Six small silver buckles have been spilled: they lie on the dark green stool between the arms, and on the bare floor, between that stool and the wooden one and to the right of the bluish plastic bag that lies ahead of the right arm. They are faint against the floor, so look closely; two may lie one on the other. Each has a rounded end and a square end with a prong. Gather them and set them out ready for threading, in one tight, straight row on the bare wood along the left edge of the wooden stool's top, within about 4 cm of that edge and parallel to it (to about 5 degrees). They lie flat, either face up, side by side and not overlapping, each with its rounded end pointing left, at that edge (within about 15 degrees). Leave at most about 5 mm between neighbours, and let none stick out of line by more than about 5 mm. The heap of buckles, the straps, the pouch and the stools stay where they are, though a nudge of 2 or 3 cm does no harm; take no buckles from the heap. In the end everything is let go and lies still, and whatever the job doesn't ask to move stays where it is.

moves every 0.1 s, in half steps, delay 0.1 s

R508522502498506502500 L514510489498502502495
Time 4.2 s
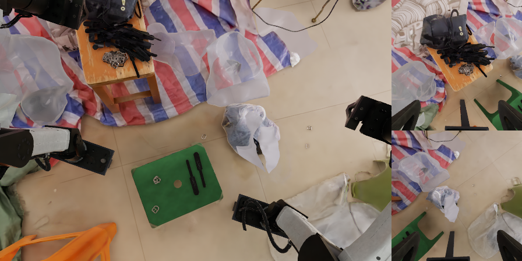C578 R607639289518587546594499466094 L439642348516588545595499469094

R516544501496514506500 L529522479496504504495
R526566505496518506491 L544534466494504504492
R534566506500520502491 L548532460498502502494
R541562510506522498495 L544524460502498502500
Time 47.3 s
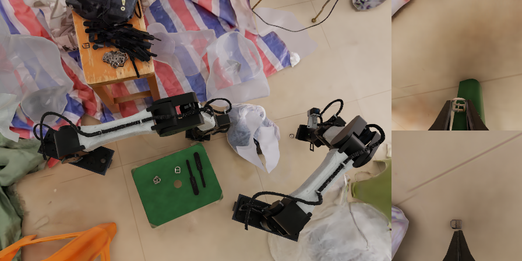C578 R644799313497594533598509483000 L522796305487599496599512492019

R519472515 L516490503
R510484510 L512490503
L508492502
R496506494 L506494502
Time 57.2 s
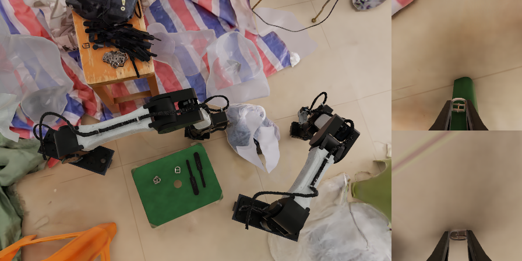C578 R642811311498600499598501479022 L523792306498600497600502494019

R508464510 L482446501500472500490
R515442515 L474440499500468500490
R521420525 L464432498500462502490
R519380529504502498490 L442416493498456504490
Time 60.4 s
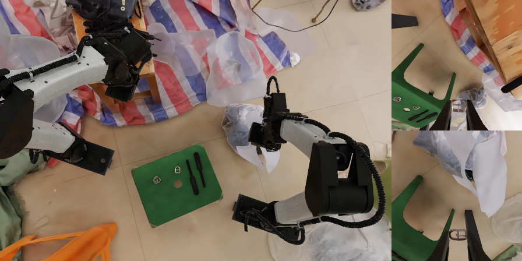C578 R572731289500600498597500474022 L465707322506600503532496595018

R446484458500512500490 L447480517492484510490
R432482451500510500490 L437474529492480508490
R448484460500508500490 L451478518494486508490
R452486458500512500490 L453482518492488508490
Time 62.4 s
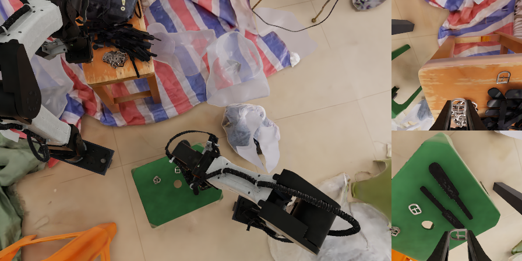C578 R522727260503600498596497471022 L432704347503600501482500598018

R435514473502512504490 L482528533496482506490
R420520466502510504490 L478530535496480506490
R437516475502508506490 L481528527494482506490
R439518477502510508490 L483526525494480506490
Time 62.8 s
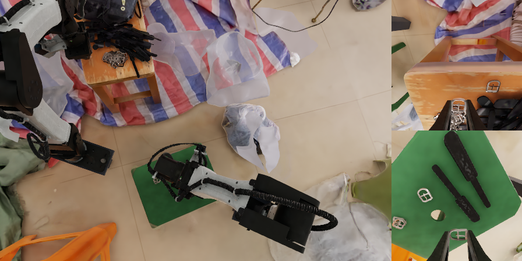C578 R512730253504600498595495470022 L430707352503600501475500597018

R437522475502510508490 L487526521494480506490
R427526471502508506490 L487526521494478506490
R439520477502506508490 L489524517494482506490
R449518484502508508490 L489520513494486506490
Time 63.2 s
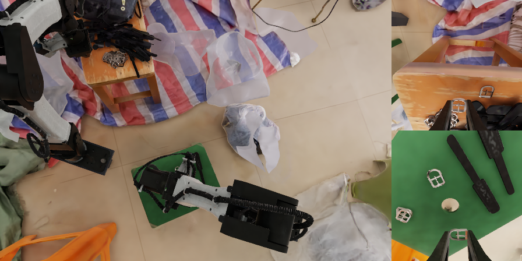C578 R504733248505600498595495468022 L429709354503600501469500595018

R459518488502508506490 L488518509494490506490
R459520486500506506490 L490518508494492506490
R461520488500504506490 L490518506494492506490
R468516492500504506490 L490518506494492506490
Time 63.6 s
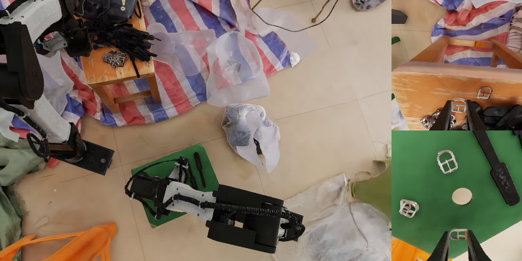C578 R499736245505600499594495466022 L429709355503600501467500594018

R474510495500504506490 L490514504494494506490
R478512495500502506490 L492508502496496504490
R478514495500502506490 L494502500
R478518495500502506490
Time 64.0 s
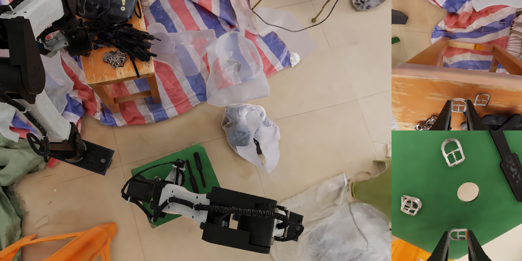C578 R497737244504600499594495465022 L428711356501600499464501593018

R476520495500502506490 L498500496
R478516497500502506490
R480510499500502508490
R482506501500502508490 L502500496
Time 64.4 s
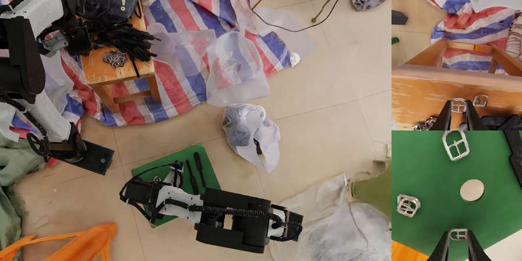C578 R495739243505600499593495465022 L428711356500600499463501593018

R484506501500502506490 L502500496
R488504501
R488504501 L502500496
R490504500
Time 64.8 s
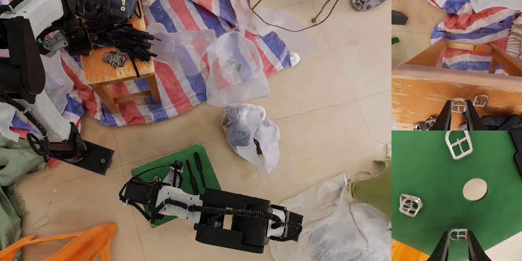C578 R495739243503600499593496464022 L428711356500600499463501593018

R492504500
R496502500
R496500500
R498500500
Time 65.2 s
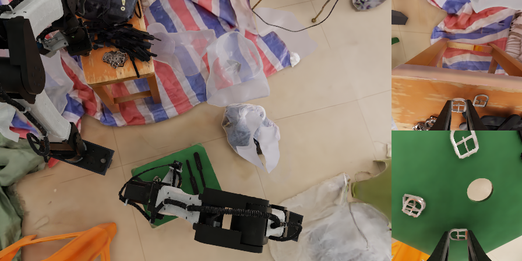C578 R494740243502600499593498464022 L428711356500600499463501593018

hold
hold
hold
hold
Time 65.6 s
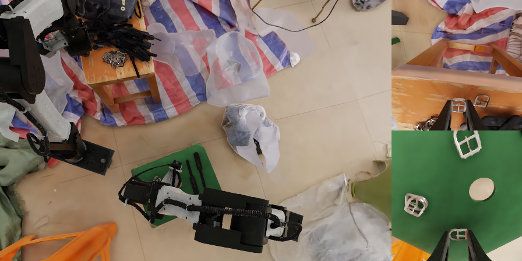C578 R493740243502600499593498464022 L428711356500600499463501593018

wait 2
R502504496 L500504504500504500490
R504506494 L500506508502508500490
R504510494 L500508510502512500490
R502512494 L501510512502514500490
R504512496 L499508516502514500490
R506510496 L499508518504514500490
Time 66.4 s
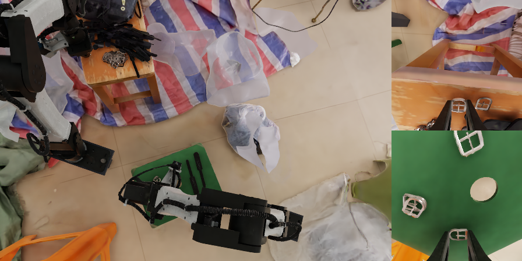C578 R493741243502600499593498464022 L428712356500600497466503594018

R506506496 L499504518504512500490
R506504496 L499502516506508500490
R508504496 L499502516506506500490
R508504496 L499502514504506500490
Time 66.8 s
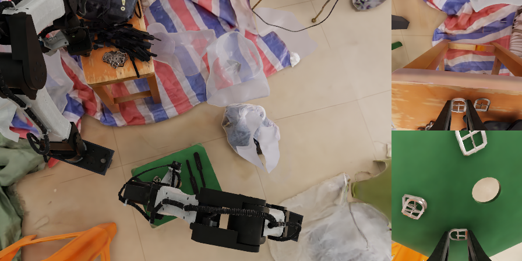C578 R493741243501600499593499464022 L428713357500600497469503595018

R508504496 L499502514504506500490
R510504498 L499502514506504500490
R510504498 L498502510504504500490
R508502500 L498502510
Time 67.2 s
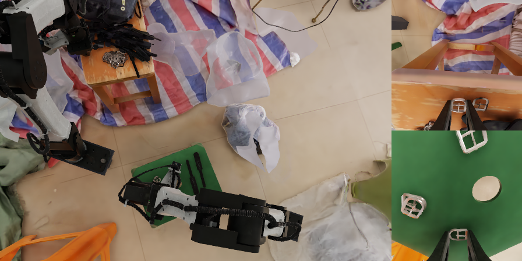C578 R493742242501600499593499464022 L428713357500600497470503595018

L498502508
L498502508
L498500506
L498500504
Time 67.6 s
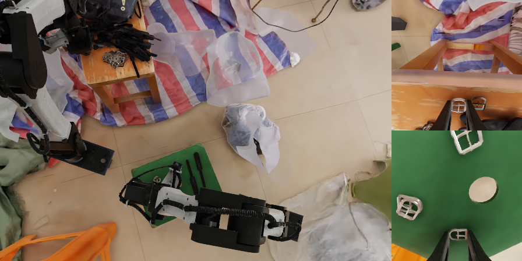C578 R493742242502600499593498464022 L428713358500600498471502596018

hold
hold
hold
R502500500500498500521 L500500500500500500514
R502500500500498500521 L500500500500500500511
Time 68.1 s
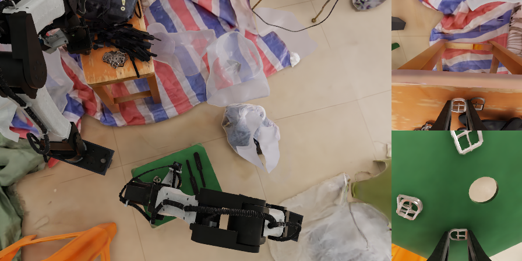C578 R493742242502600499593498464023 L428713358500600499471501596018

R498496500500498500518 L500496504500500500509
R496492500 L500492506
R494484502 L500486508
R492478502 L500480504
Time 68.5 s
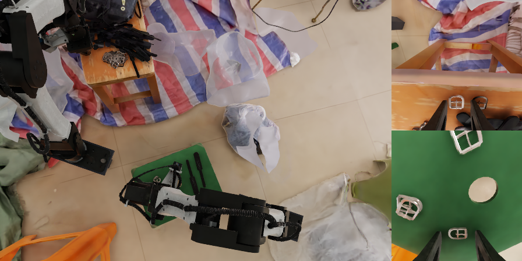C578 R493742242502600499593498464041 L428713360500600500471500596029

R502466510 L511472487498512500500
R511456518500496500500 L521464469494524500500
R528444533500494502505 L538454448492534500500
R542434544500494504505 L553440435496540500500
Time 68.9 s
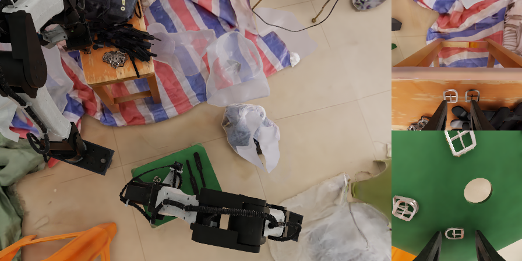C578 R495742242503600499593496464041 L428711361500600501474499597029

R546440542500494502500 L553440437498536500500
R552444542500492500500 L554450423496536500505
R558450539500488500500 L554464413490536500505
R564450539500488500500 L554472407488536503500
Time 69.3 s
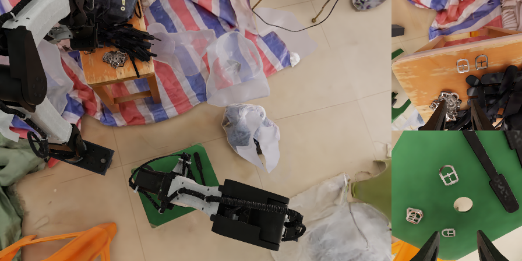C578 R501735249502600499593498464045 L436703356500600503494497600031

R566448543502488500505 L558472407490538502500
R564448543502488502505 L556472405492538502500
R564452539502488500500 L550476408492536502500
R568452539500488500500 L548482406492536502505
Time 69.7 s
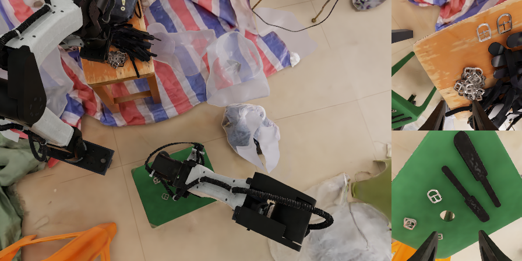C578 R511729256501600498594498465049 L447699346501600502514498599033

R570452539500486500500 L546486404494536502505
R570456537500486500500 L544490406494534502500
R572456535500486500505 L542492404494534502500
R574456533500484498505 L542496406494534502500
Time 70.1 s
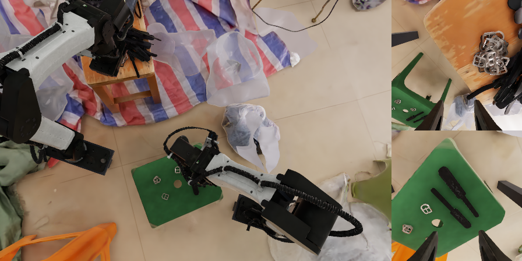C578 R521724263500600499594499466050 L456697335501600502533498594037

R571458529500484498500 L536500408494534504500
R573458529500484498500 L534504406494534504500
R575458526500484498500 L532506406494532504500
R573460525500484498500 L528506411496530504500
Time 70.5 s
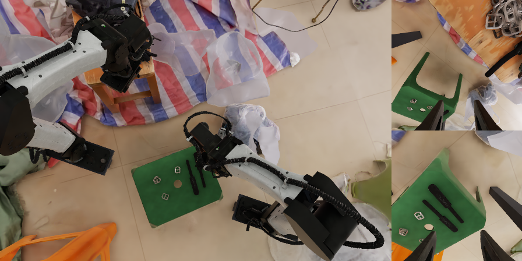C578 R530720269500600498595499468054 L464697326501600501550498587037

R575458524500484500505 L528510411496528504506
R577460524500484500505 L528514411498528502506
R573460523500484498500 L524514417498526502500
R573460523502484500500 L526518421500526500500
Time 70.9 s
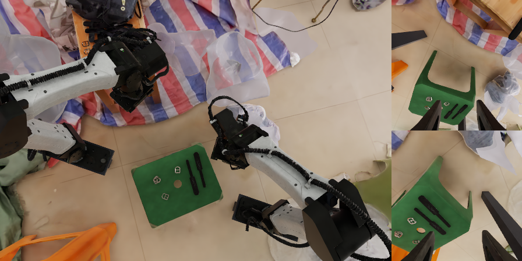C578 R543715275500600498595499469058 L472700311499600499569502572043

R571456525502482500500 L530518422502526498500
R568454531504484502500 L529522427502524498500
R568450535506482502500 L529524427502524498500
R568448539506482502500 L527530427500524498500
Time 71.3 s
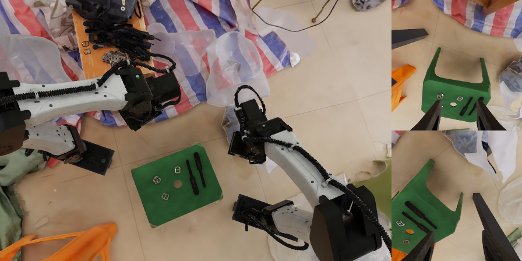C578 R555713278501600495596498471058 L478702299499600499581502558043

R564448539508482502500 L523534429500524500500
R566448537508482502500 L521540427500526500505
R570448535506482500500 L520542425500528500505
R570450533506484500500 L519542427500526500500
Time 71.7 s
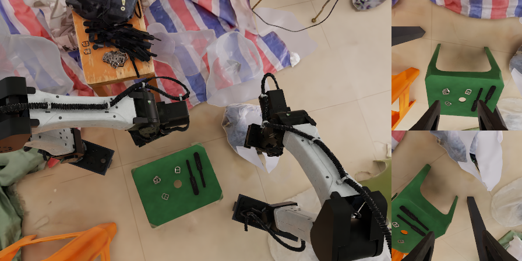C578 R565708283499600496596499474058 L483707288499600500591501542046

R572454531506484500500 L517544427500526500500
R573460527504482498500 L515546427500526500500
R571464525502484498500 L513544429500526500500
R569466525500484498500 L511546429500528500500
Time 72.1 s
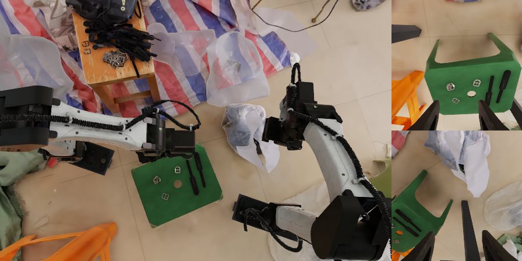C578 R577704287499600498597501476058 L487713276499600500597501524047

R567468523500484498500 L511548427500528500500
R561470521502484498500 L509546432500528498500
R555476517502486498500 L509548430500530498500
R551478514502486498500 L509548428500532498500
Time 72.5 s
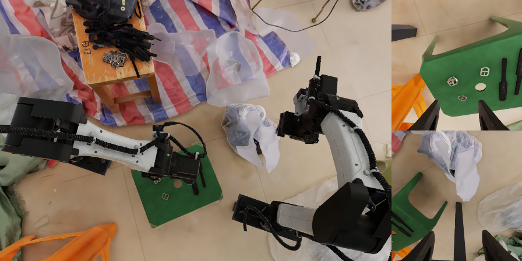C578 R587701291498600498598501479058 L490720265498600500600502507047

R547480514502488498500 L507548432500532498500
R539486512502488498500 L509544434498534496500
R529490513502490498500 L515538437498534494500
R523492511504490498500 L515532441498532494500
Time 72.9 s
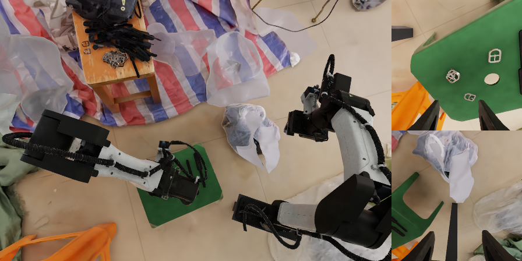C578 R592701292498600497598501481058 L489728256496600501600504493047

R519488511504492498500 L514520457498524494500
R517484513506494496500 L508516466498520494500
R515484515506496496500 L507514472498518496500
R513484515506496496500 L503518470498518498500
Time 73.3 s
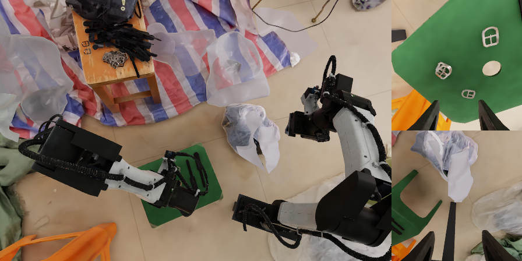C578 R593702291498600496599502484058 L491733249498600501598502479047

R513484515506496496500 L501516472500518498500
R513484515506498496500 L501512474498516498500
R513486511506498496500 L501512478498518498500
R508492506 L501512480498518498500
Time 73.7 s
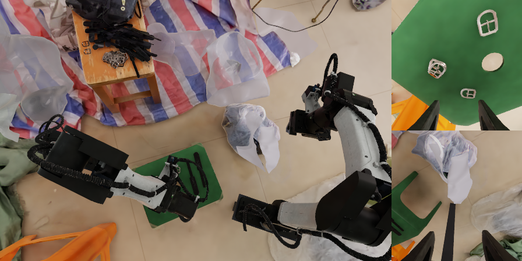C578 R594701293498600498599502485058 L491736246498600501596502472047

R506494500 L499514480500520498500
R504496500 L499512480500520498500
R504496502 L499508484498516498500
R502496502 L500502490498510498500
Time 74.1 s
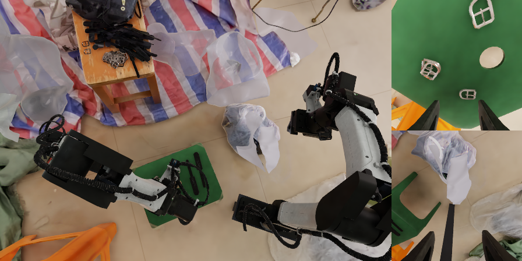C578 R595701293499600498599501486058 L491738245498600501593502464047

R502496502 L500500492500506498500
L498500492
L498500492
L498500494
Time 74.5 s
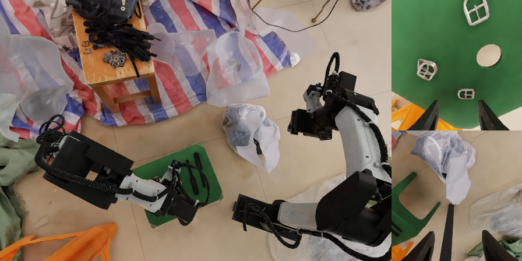C578 R595700293499600498599500486058 L491738244499600501593501462047

hold
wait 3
L504502500
L510506500
L516508497
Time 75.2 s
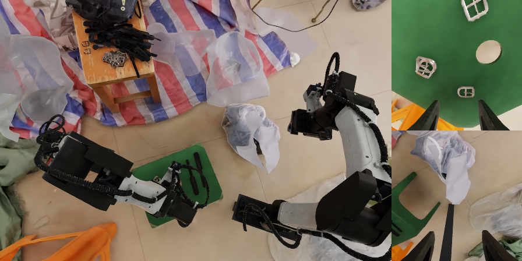C578 R595700293499600498599500486058 L491738243499600501592501461047

L520508497
L518506499
L510508504
L502514506
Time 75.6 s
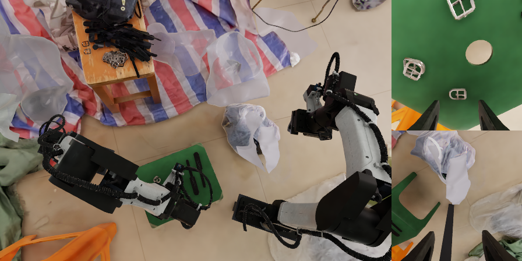C578 R595700293499600498599500486058 L494739242499600500592501461047

L496516506
L494516508
L494512508
L492512510
